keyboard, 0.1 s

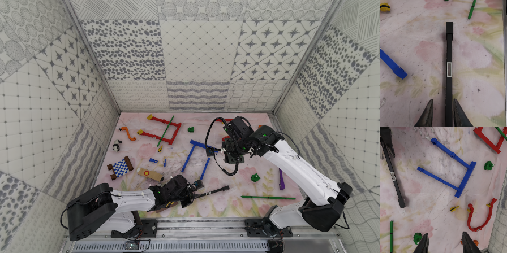R 155 627 359, -25 92 31, -11 -34 93, 42. L 34 831 259, 73 64 24, 29 3 -96, 26. Camera 881, 0 77 64, 100 0 0

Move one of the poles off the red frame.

R> a1 f4 w1 k1 e2 j1 L> a7 w13 q2 j1
